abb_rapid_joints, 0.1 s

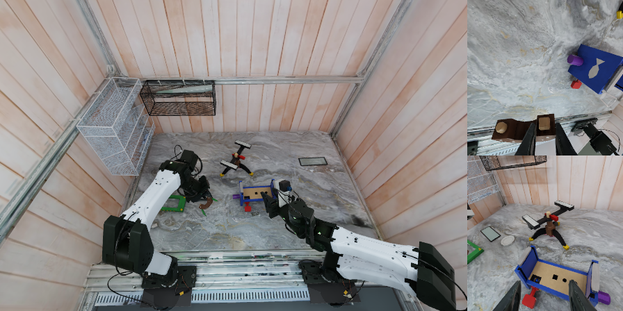R joints 55 55 24 14 27 15, 250 -84 193, 86 44 -26, 42 -90 -13, 47. L joints -15 85 70 -65 24 -41, 262 161 146, 5 -44 -90, 38 -83 42, 20. Camera -117 59 880, 63 -1 -78, -2 -100 0
T_ROB_R: MoveAbsJ [55.1,55.0,24.1,14.4,27.3,15.2], vmax, fine, tool0;
T_ROB_R: g_MoveTo 47.4;
T_ROB_L: MoveAbsJ [-15.3,84.7,69.9,-64.5,24.1,-40.5], vmax, fine, tool0;
T_ROB_L: g_MoveTo 19.6;

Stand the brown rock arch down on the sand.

T_ROB_R: MoveAbsJ [58.4,60.6,20.8,34.0,31.4,19.2], vmax, fine, tool0;
T_ROB_R: g_MoveTo 47.1;
T_ROB_L: MoveAbsJ [-18.1,83.6,73.0,-55.2,30.9,-46.7], vmax, fine, tool0;
T_ROB_L: g_MoveTo 4.8;
